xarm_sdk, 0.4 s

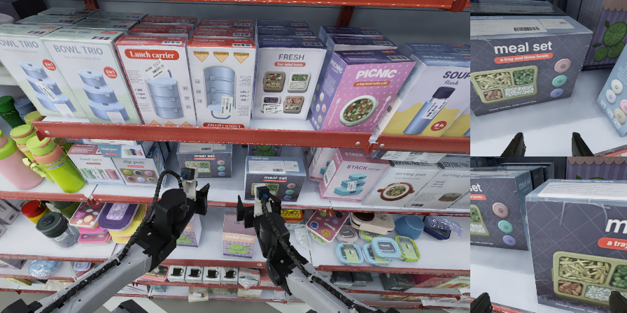R 340 -83 408, 96 23 -14, 24 -97 -1, 93. L 356 87 434, 94 -25 -25, -23 -97 8, 39. Camera -62 -31 1005, 70 2 -72, 4 -100 2
right.set_servo_cartesian([340.0, -82.8, 408.3, -175.4, -81.7, 9.1])
right.set_gripper_position(849)
left.set_servo_cartesian([355.7, 87.1, 433.8, 162.7, -74.6, 3.1])
left.set_gripper_position(354)

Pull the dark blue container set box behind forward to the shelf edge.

right.set_servo_cartesian([349.8, -45.8, 410.9, -164.0, -84.6, -10.8])
left.set_servo_cartesian([353.1, 127.7, 422.2, 170.8, -71.3, -4.8])
left.set_gripper_position(486)
